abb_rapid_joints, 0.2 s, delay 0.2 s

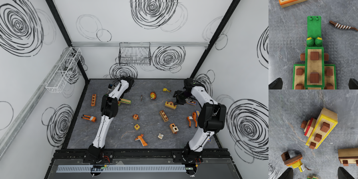R joints -6 106 86 -58 -19 89, 393 -284 113, 22 31 -93, -98 7 -20, 63. L joints -23 144 136 -90 -37 -104, 461 218 90, 14 59 -80, 97 -22 0, 91. Camera -126 65 886, 64 -1 -77, 0 -100 1
T_ROB_R: MoveAbsJ [-5.8,105.8,85.9,-58.4,-19.2,89.2], vmax, fine, tool0;
T_ROB_R: g_MoveTo 63.0;
T_ROB_L: MoveAbsJ [-23.1,144.2,136.5,-90.3,-36.7,-103.6], vmax, fine, tool0;
T_ROB_L: g_MoveTo 90.6;

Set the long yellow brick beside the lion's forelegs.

T_ROB_R: MoveAbsJ [-9.5,110.2,87.4,-62.2,-14.6,108.0], vmax, fine, tool0;
T_ROB_R: g_MoveTo 62.5;
T_ROB_L: MoveAbsJ [-23.1,144.2,136.5,-90.5,-36.5,-103.7], vmax, fine, tool0;
T_ROB_L: g_MoveTo 90.9;
